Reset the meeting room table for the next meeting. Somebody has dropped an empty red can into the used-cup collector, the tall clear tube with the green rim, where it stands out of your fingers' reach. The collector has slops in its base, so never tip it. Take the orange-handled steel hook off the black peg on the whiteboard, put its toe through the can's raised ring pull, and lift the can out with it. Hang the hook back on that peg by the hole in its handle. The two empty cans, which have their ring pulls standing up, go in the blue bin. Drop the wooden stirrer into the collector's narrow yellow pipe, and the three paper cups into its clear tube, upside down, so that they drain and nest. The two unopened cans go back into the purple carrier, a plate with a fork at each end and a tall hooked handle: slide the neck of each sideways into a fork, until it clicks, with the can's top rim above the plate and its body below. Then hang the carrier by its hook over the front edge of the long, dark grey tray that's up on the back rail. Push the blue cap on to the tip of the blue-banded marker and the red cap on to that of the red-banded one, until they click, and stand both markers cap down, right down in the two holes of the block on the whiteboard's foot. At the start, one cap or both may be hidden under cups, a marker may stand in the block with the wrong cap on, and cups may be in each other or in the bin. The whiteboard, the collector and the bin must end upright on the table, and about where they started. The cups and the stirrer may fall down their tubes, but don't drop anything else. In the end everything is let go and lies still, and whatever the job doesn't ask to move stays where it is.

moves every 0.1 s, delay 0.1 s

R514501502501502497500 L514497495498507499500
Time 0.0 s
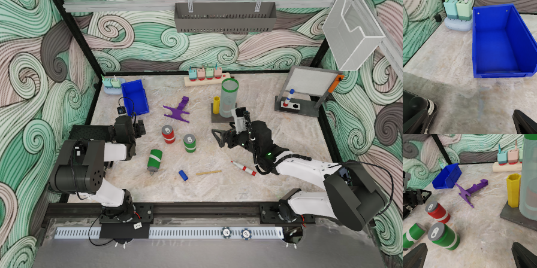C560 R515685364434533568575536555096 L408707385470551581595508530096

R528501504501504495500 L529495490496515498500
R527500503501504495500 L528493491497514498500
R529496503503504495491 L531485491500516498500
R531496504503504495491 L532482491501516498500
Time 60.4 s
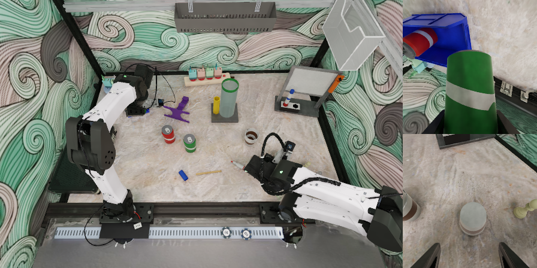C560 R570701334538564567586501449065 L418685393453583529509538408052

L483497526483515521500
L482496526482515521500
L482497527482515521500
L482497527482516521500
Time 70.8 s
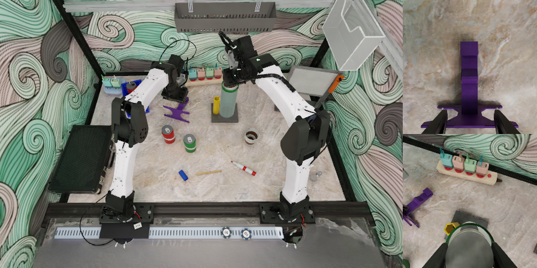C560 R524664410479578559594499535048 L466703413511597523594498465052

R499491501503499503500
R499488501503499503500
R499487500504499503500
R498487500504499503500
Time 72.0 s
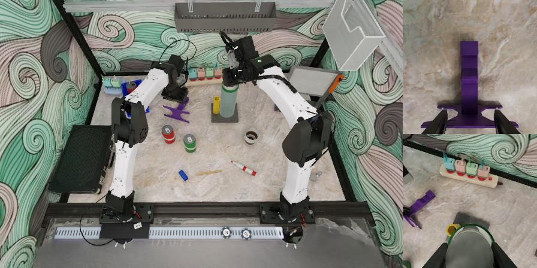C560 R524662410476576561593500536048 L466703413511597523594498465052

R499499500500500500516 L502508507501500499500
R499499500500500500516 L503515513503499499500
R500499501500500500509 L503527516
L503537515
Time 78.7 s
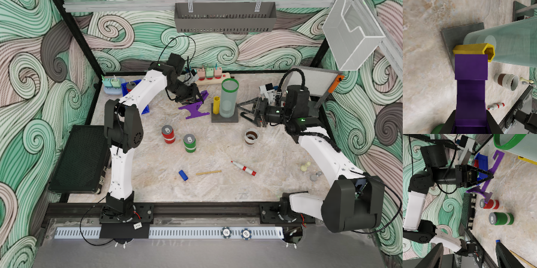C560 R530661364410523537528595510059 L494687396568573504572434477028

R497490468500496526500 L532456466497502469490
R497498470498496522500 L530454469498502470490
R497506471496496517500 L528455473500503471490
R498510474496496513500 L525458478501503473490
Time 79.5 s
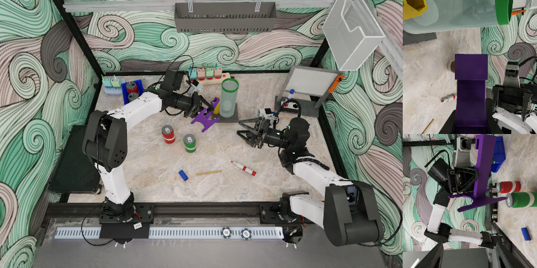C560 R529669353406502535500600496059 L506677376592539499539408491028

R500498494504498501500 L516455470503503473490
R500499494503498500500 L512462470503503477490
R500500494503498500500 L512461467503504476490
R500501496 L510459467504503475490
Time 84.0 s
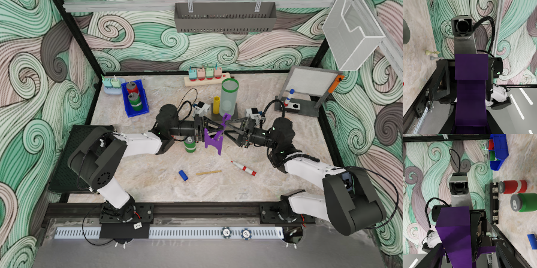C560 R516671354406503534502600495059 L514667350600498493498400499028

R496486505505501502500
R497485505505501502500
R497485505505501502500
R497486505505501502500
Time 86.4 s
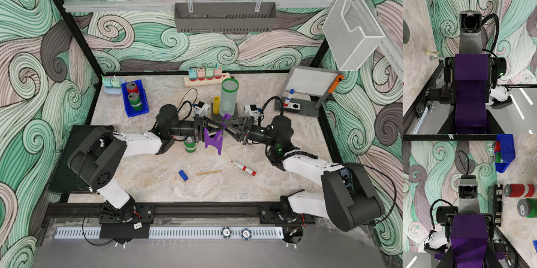C560 R515667355406500534500600500028 L514667350600498493498400499051

hold
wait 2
L487503498501502500500
L474505496501504501500
L463510498504503503500
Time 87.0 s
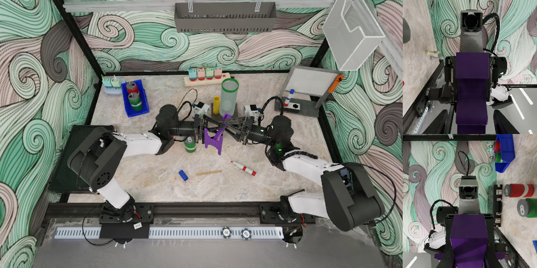C560 R515667355406500534500600500028 L513668349600498493498400500051

L457510503507500504500
L464512501507500504500
L466518498511500506500
L466522496515499509500
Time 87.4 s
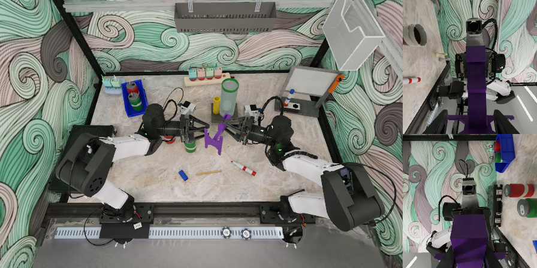C560 R515667355406500534500600500028 L499670351600502497502400491051

L463524496519498510505
L463524495521497510505
L465527495521498511500
L466529495520498511500
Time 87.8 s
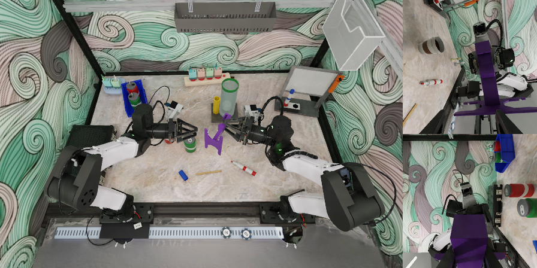C560 R515667355406500534500600500028 L487674352599512505513406469056

L466528495521498511500
L466527494521498511500
L466526494521498511506
L467525495522497511506
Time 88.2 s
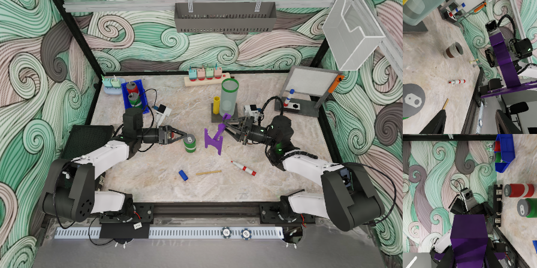C560 R515667355406500534500600500028 L476680353597520514525417449059

L467526496522497511505
L467526496522497511500
L466524498520495510500
L466523498517494509500
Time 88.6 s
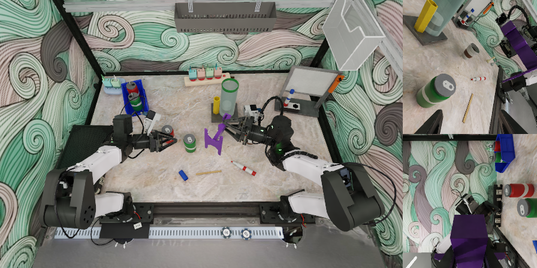C560 R515667355406500534500600500028 L465687353593526526537434434063

L466522499518495509505
L467522500520495510505
L469522501522496510500
L471522502522496510500
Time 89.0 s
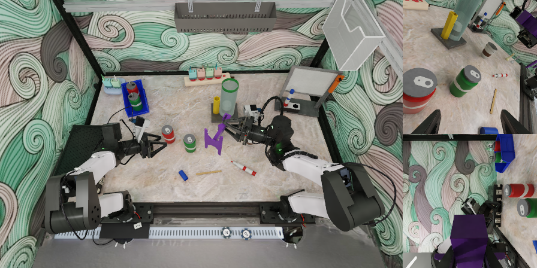C560 R515667355406500534500600500028 L454694354587529539549453427068

L475520509524496510500
L479519515525496510500
L487519519525497510506
L491515523525496510506
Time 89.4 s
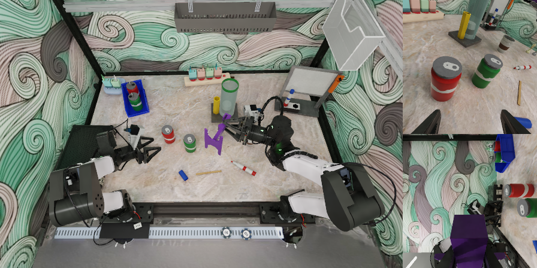C560 R515667355406500534500600500028 L448701356582529549556470423069

L493508523523496509500
L494503522519497507500
L496501518515497505500
L498503514510498503500
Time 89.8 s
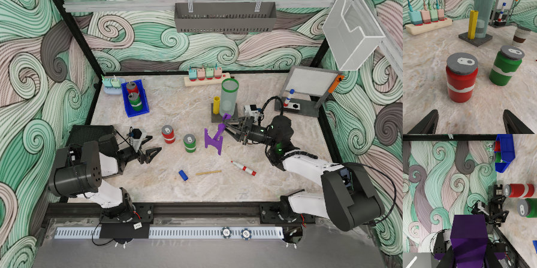C560 R515667355406500534500600500028 L445706362578526557561492421073

L499505509507498502500
L499505508505498501500
L500507506504498500500
L500508505502498500500
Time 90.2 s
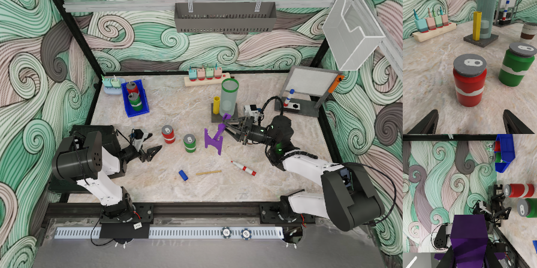C560 R515667355406500534500600500028 L445708364576525560562500421073

L500507504
L499503503
L500502502
L500503500
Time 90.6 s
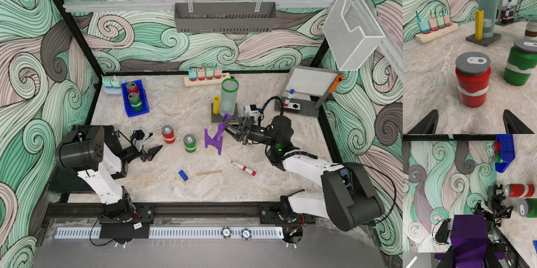C560 R515667355406500534500600500028 L445709365575524561563503422073

L500504499498500498500
L500505499497500498500
L500505499497500498500
L500503499497500498500
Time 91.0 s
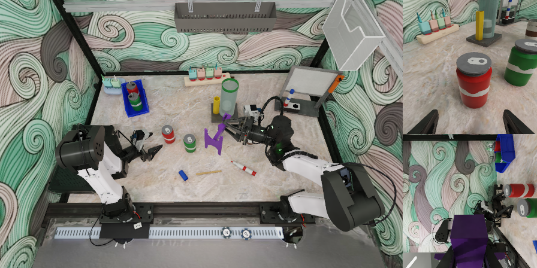C560 R515667355406500534500600500028 L445709365575524561563503422073

hold
hold
hold
hold
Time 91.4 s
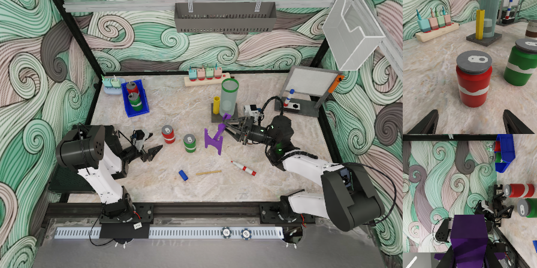C560 R515667355406500534500600500028 L445710365575524561563501422073

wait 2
R498499496508498497490 L506499501502506498500
R496498493515496495490 L511498503504512496500
R494496490521495493490 L513499513505513495500
R492496488524493492490 L514499521507512496500
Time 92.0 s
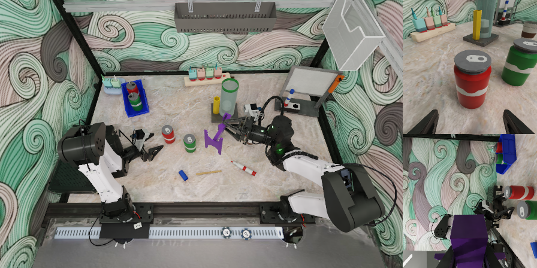C560 R515667355406499533503600509028 L447711367580521556558499418073

R491495486526492491490 L519500520506509497500
R491495486527492491490 L522501516504505498500
R491495486527492491490 L526501510502504499500
R491496487527491491490 L525503510501503499500
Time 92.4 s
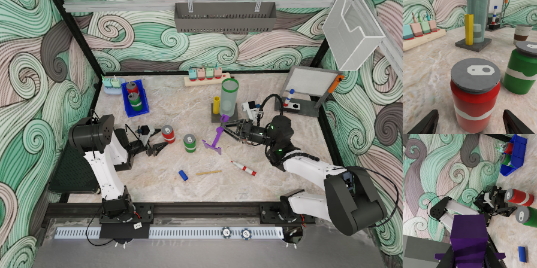C560 R513665351404499527509594534028 L455712372586517547548499412073

R491497487527491491490 L515501510
R491497487526491491490 L505501509
R491497486526491491490 L498499506501496501500
R492497486526491491490 L497499506501496501500
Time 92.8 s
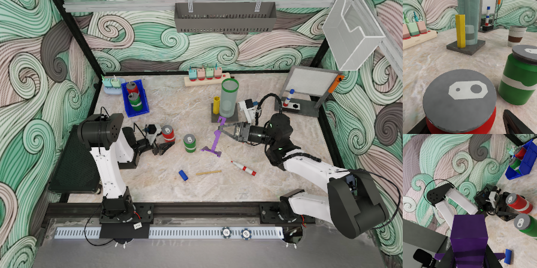C560 R511663349402501520512583554028 L459713373588516544545499411073

R492497486526491490490 L497500505501497501460
R492499486526492490490 L498499505501497501460
R491499485526491490490 L499500503501498501460
R492501486525491490490 L499500502501498501460
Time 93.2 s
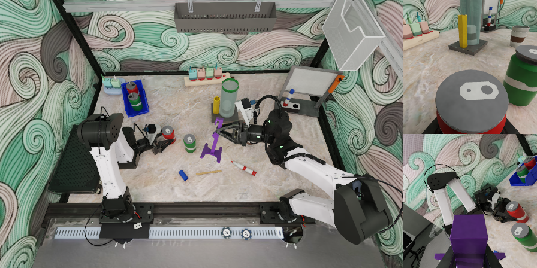C560 R508659345401505513513562578028 L459713374587516546547499412052

R492502486525491490490 L498500502501498501460
R493501486525492490490 L498500502501499501460
R493501485524491491490 L500493497495500500490
R493500486525492491490 L502486493490502500490
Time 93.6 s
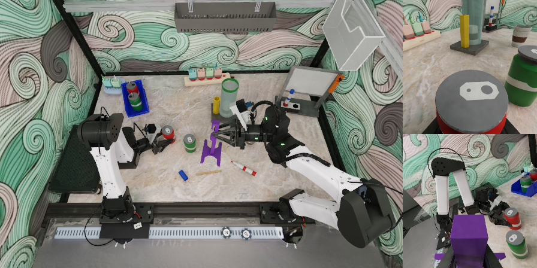C560 R506657342401510507511539592028 L459713374587517547548499412052

R494501488522493491490 L506473496491504500490
R495503489519494492490 L510462500496508500490
R496503491517495492490 L513460504499510499490
R497505494512496494490 L512471502499509499490
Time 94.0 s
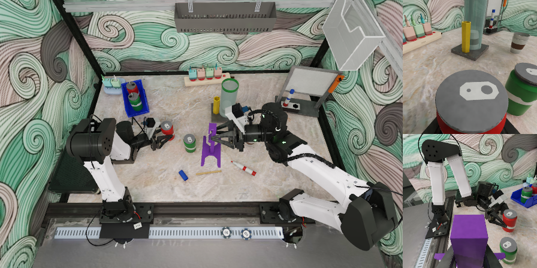C560 R504655339401515504506517598028 L459703376587520546547496412052

R496501494511496495490 L514471500499511499490
R496497494510496496490 L517466499500512499490
R495493492511495496490 L521454503503514498490
R496495494509496497490 L517459501504512498490
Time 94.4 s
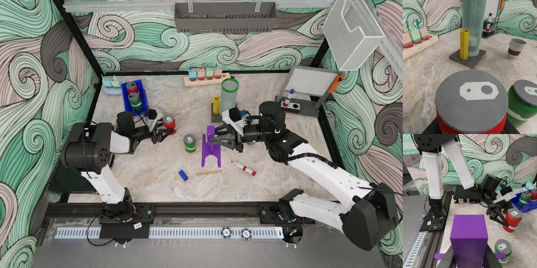C560 R503654337402518502503505600028 L463695379589521540542494410052

R498499496505498497490 L523464496505513497490
R499504497501499498490 L530468493505514498490
R499504498 L538462493507516497490
R499502498 L529463496508513497490
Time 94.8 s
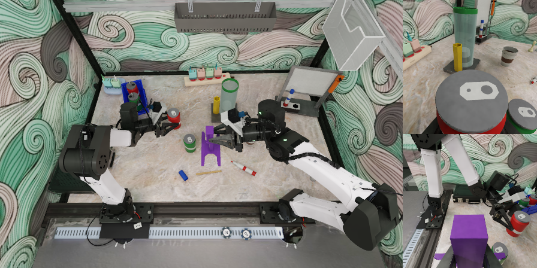C560 R502653337402519502502501600028 L471689380592521532534496406052

R499502498 L529471491507512497490
R500502498 L534480485505512497490
L540483483505513497490
L544485483505513497490
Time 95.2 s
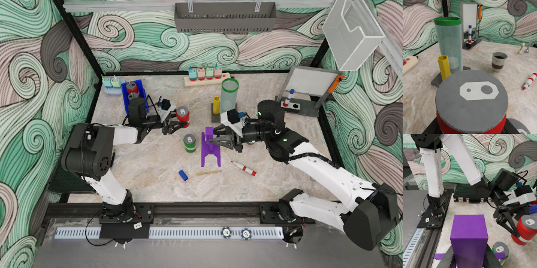C560 R502653336402520501501501600028 L482686376596519522523497403052

L542486487505512497490
L540489490505510497490
L541489489505510497490
L538489489505509497490
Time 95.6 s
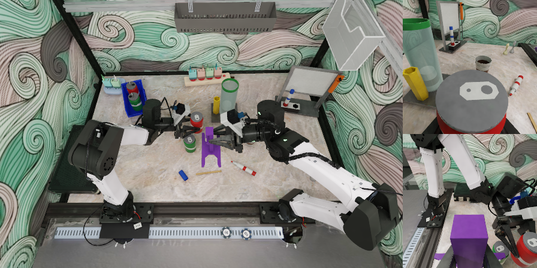C560 R502653336402520501501501600028 L495687370597520511512497401052

L534487490506508496490
L525485494506506496490
L516485492505504496490
L509485490505503496490
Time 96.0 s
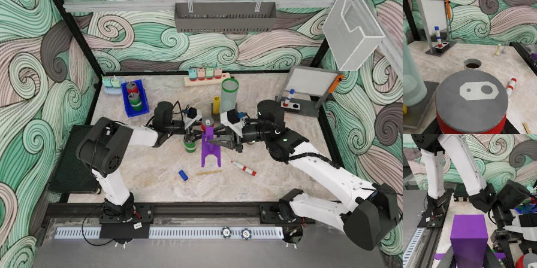C560 R502653336402520501501501600028 L503688366598520506506497400052

L506485488505503496490
L504486486504504496490
L503485486504504496490
L503481487505504496490
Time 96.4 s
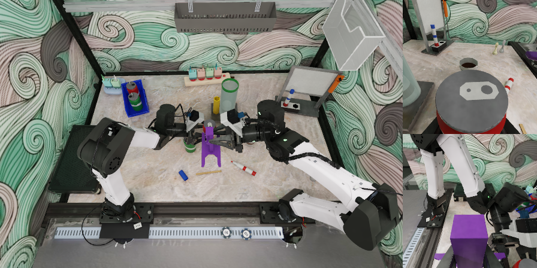C560 R502653336402520501501501600028 L504690363598521504505496400052

L502480487506503496490
L503478487506503495490
L502479488506503495490
L503479492506503495490
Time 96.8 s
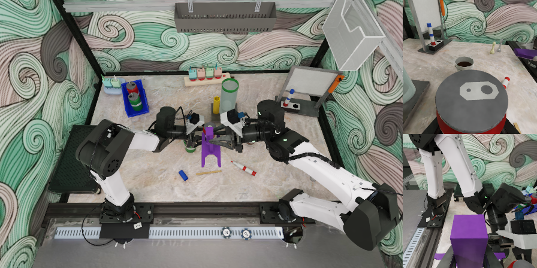C560 R502653336402520501501501600028 L504690360598521504505495400052

L502479494506503495490
L502478496506503495490
L502478496506503495490
L502478496506503495490
L502478496506503495490
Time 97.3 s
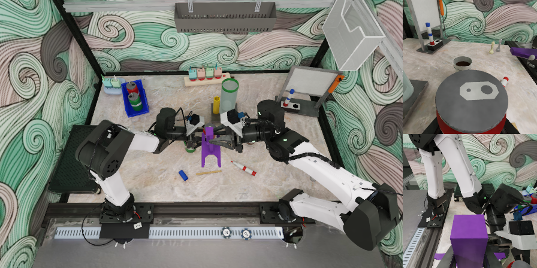C560 R502653336402520501501501600028 L504690360598520504505496400052

L502481496506503496490
L502488496504503497490
L501495496501503499490
L501499497
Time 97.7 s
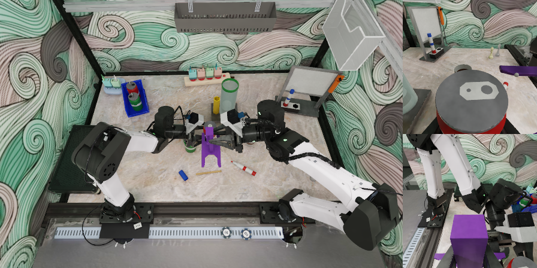C560 R502653336402520501501501600028 L505685359599517503503501400052

hold
hold
hold
hold
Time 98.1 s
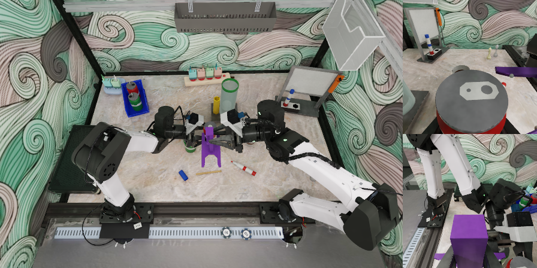C560 R502653336402520501501501600028 L505685359599516502502500400052

hold
hold
hold
L500499502
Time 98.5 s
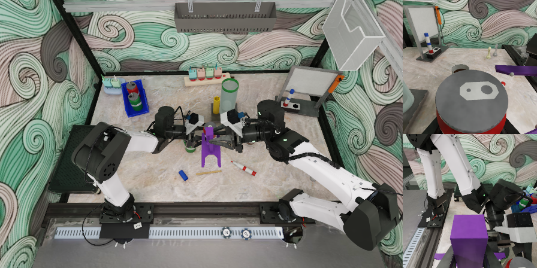C560 R502653336402520501501501600028 L505686358598517502502499400052

L500498502
L500498501
hold
hold
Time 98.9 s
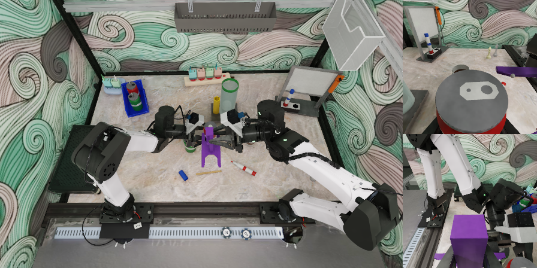C560 R502653336402520501501501600028 L505685359599517502502500400052

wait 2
R499500499 L502500498
R498500497500499500490 L504498496500501500490
R499500499 L505498495
R500500501501500500490 L504499495500502500490
R502500504501501500490 L504500495
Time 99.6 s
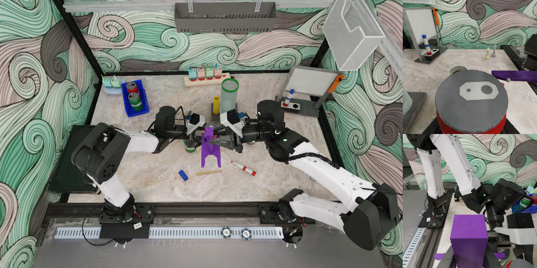C560 R502653336402520500501501600028 L506685357599517500500500400052

R503500506500502500490 L505501495500502500490
R504500508501503500490 L506501493
R505500510501504500490 L506500492500503500490
R505499513503505500490 L506500489500505499490
